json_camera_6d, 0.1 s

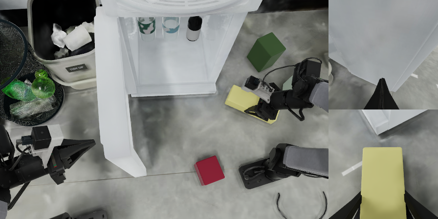R 296 -21 776, -49 6 87, 45 -84 31, 59. L -169 78 511, 87 -32 37, 47 77 -43, 0. Camera 745, 0 -35 -94
{"right": {"position": [0.296, -0.021, 0.776], "rotation": [-0.748, -0.542, -0.384, 0.448, -0.839, 0.309], "gripper": 0.059}, "left": {"position": [-0.169, 0.078, 0.511], "rotation": [0.150, -0.547, -0.823, 0.471, 0.772, -0.427], "gripper": 0.000}}

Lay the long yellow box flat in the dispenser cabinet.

{"right": {"position": [0.290, -0.038, 0.739], "rotation": [-0.726, -0.542, -0.424, 0.449, -0.840, 0.305], "gripper": 0.019}, "left": {"position": [-0.169, 0.078, 0.511], "rotation": [0.150, -0.547, -0.823, 0.471, 0.772, -0.427], "gripper": 0.000}}
